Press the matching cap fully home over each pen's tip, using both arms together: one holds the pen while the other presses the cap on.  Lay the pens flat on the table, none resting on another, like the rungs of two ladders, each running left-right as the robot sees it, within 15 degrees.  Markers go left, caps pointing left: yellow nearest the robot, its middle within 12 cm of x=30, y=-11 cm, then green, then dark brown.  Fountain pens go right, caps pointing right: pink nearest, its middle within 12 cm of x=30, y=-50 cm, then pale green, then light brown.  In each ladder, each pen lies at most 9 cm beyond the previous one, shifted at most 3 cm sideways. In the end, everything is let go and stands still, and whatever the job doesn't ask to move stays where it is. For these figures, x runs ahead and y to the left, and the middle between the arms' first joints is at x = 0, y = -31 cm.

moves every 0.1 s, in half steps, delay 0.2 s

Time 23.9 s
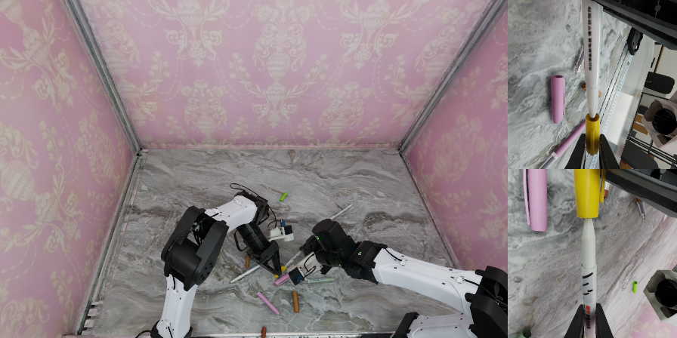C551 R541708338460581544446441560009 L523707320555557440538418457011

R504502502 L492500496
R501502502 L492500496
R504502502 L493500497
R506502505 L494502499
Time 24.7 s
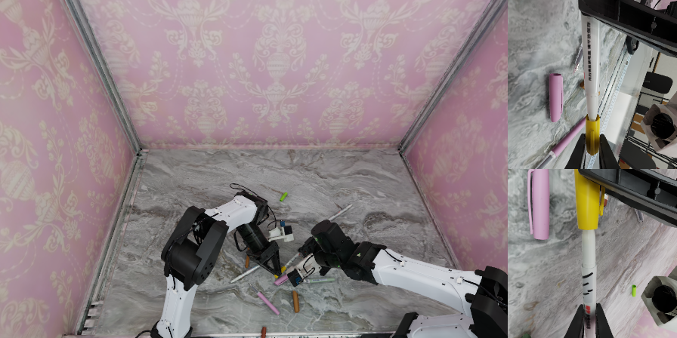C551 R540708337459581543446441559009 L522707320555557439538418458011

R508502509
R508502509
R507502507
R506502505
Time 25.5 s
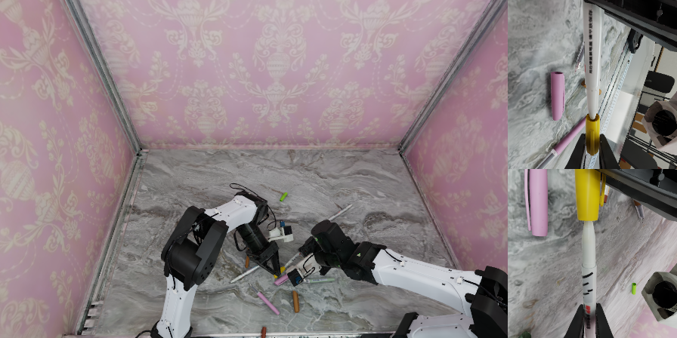C551 R540708338460581544446441559009 L522707320554558439539418457011

R498502497
R495502493
R490502490 L503500501
R487502485 L504500502
R485502486 L512500506
R489502488 L516498513
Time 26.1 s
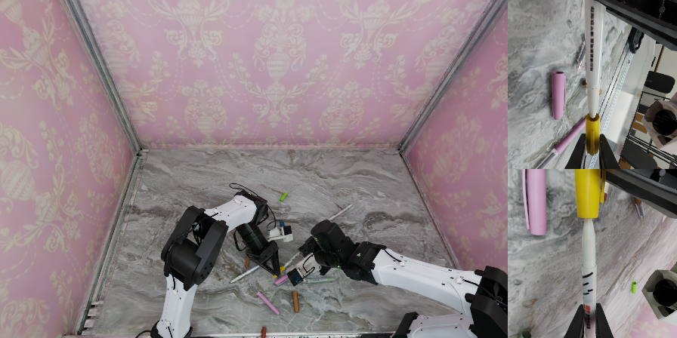C551 R540707338461581545446441560009 L522707320554558439539419457011

R494502492 L520500515
R498504490 L522500511
R477504470490490507500 L536500524504486495500
R456504450483480517500 L552500537508474487500
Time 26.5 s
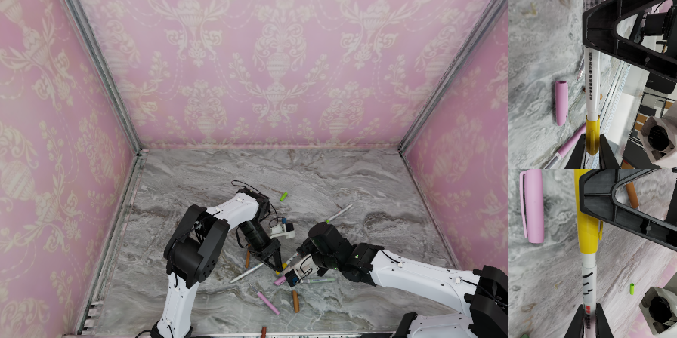C551 R539707337461580545446440559009 L524707323555559440538419455011

R436504432474472525500 L568498553514464481500
R413498417467464537500 L583492574521454474500
R411488421471464539500 L578482577521460471500
R411478425472466541500 L570476580524470468500
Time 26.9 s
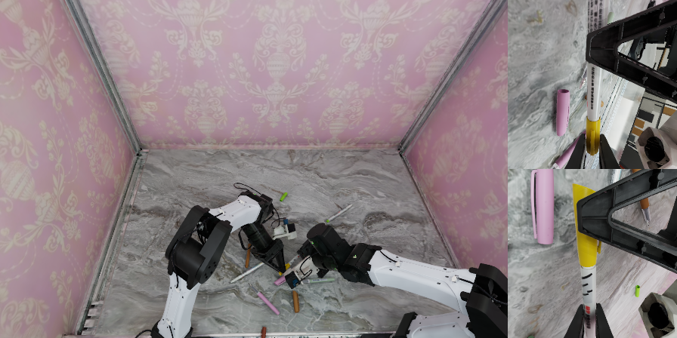C551 R540710336463582543444443561009 L526710322556559443543420459011

R409468429476468543500 L567468585528478466500
R407466429475468544500 L562468586532482466500
R424466443482474537500 L543468570528492471500
R440466459489482530500 L525470553523504474500
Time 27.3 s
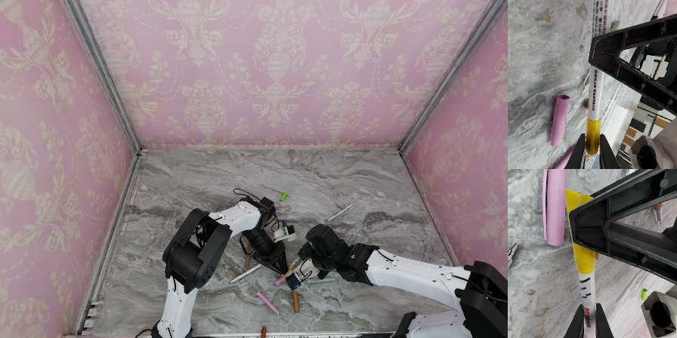C551 R540712336465584541443446561009 L528711322559559445549420466012

R439466457489482530500 L525470553523504474500
R453468467493486525500 L514472541518510477500
R466472475497490517500 L507478527516512481500
R477476482499492513500 L501484516513516484500
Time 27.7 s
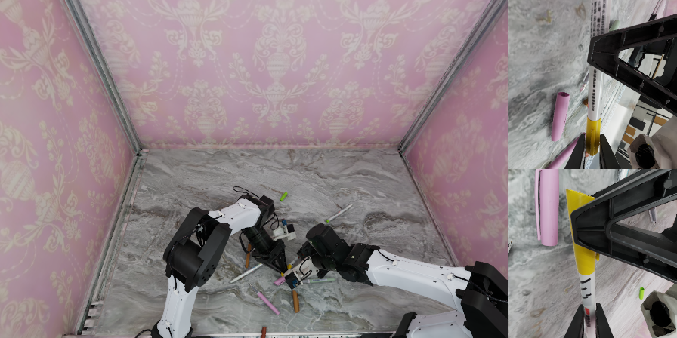C551 R540711336463583543444444561009 L527710322558559444548419465012

R477480482498492511500 L503488515513512486500
R485484486500494507500 L499492506508512490500
R492486489502496503500 L496496501507512493500
R497488492503498501500 L493496497507514493500
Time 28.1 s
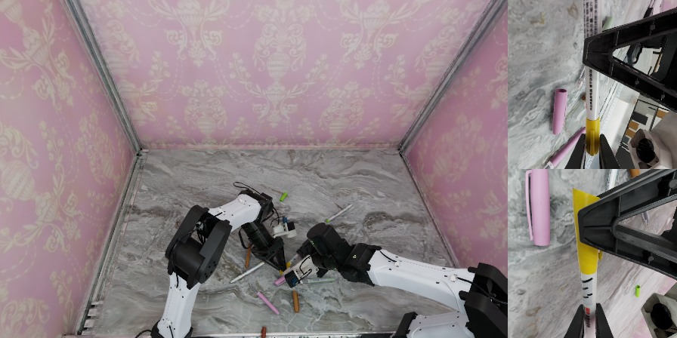C551 R539709337462581544446442561009 L526708323557558442544419462011

R502488496504498499500 L490496492505514497500
R506490501505500497500 L486498487502514499500
R511492502507502495500 L485498481500516500500
R513494505507502493500 L481498476497516502500
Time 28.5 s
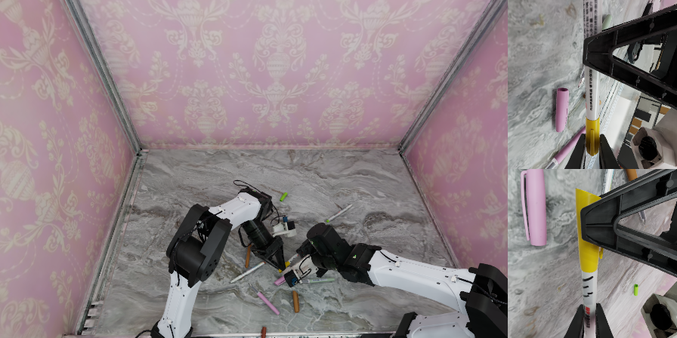C551 R539709337462581545447441561009 L526708324556558441542419459011

R514496503505502494500 L483500475497514502500
R514494503505502494500 L485498474495512503500
R514496503505502494500 L485498474495510503500
R514496503505502494500 L486498473495510503500
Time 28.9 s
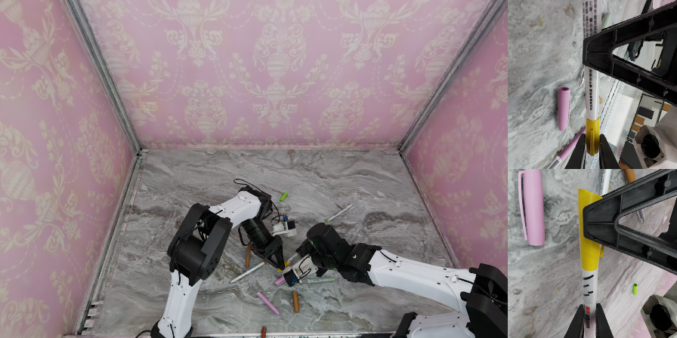C551 R539708337462581545447441561009 L525708324555558440540419457011

R514496503505502494500 L487498475495510503500
R514496503505502494500 L487498475495510503500
R514496503505502494500 L487498475493508505500
R512498504504500495500 L490500478495506506500
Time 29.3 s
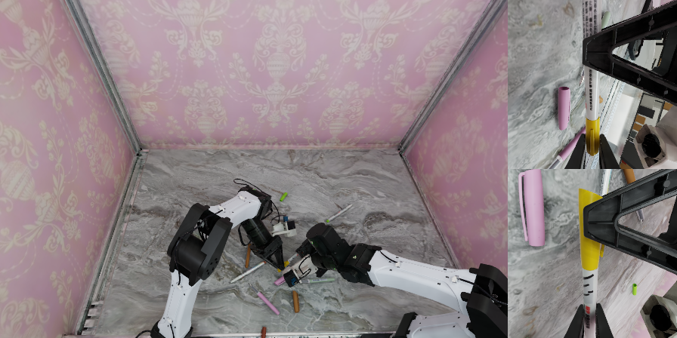C551 R538708337462581545447441561009 L525707324554558440539419456011

R513500505504502495500 L489500481495504506500
R512502506504502495500 L489502484493502507500
R512502506504502495500 L490502485493502507500
R512504506504502495500 L490502485493502507500
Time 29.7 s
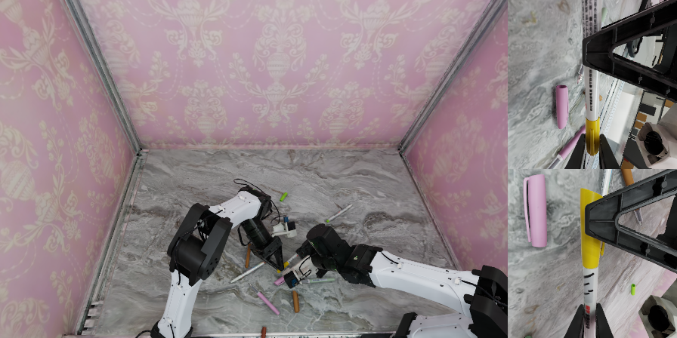C551 R538707336461580545446441560009 L524707324554558439537419455011

R512504506502502496500 L491502487493500507500
R513504508502504496500 L491502487493500507500
R513504508502504496500 L491502487493500507500
R513504508502504496500 L491502487493500507500
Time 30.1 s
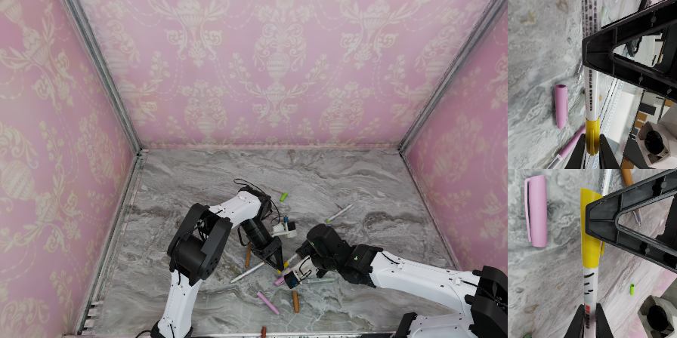C551 R538707336461580545446440559009 L524707323554558439536418455011

R512504506502504496500 L491502487493500507500
R512506506502504496500 L491500487493500507500
R512506506502504496500 L491500487493500507500
R512506506502504496500 L491502487493500507500
R512506506502504496500 L491500487493500507500
R512506506502504496500 L491500487493500507500
R490506485493494505500 L513500508500486500500
R466506465483484514500 L538500530504474492500
R458504456481482518500 L546500539508470490500
R448500453480480524500 L552496554515468487500
R458494475489488520526 L536492545512478489500
R469490490494494516526 L520488535507488493500
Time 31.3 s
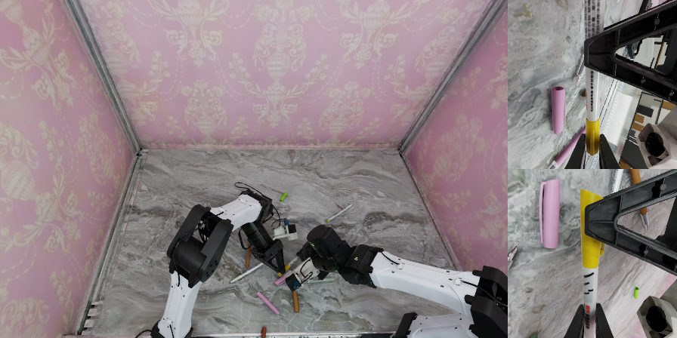C551 R539709335462582543444443560009 L526709322555557439538418457011

R477480492496496515520 L514484531506492491500
R483474490497498514500 L515480526506496488500
R490458485499500513500 L517480525505498487500
R499448484501502512500 L515478529507500485500
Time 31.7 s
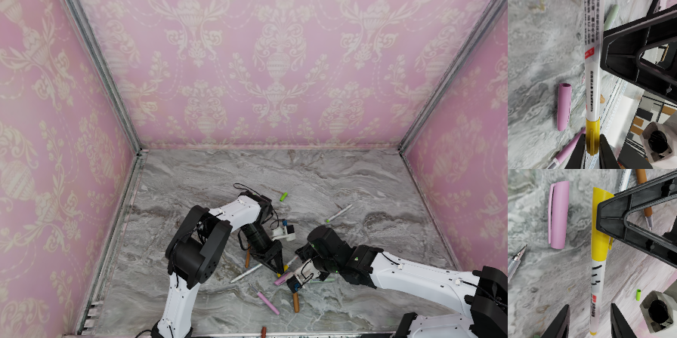C551 R540709334462583541442444559036 L524709322553560440544420459011

R490452475499502513495 L506478537507498485500
R479456470496500515495 L498482543507494485500
R456472458488508511500 L477486548512498489500
R436484447480518506500 L464490550517502493500
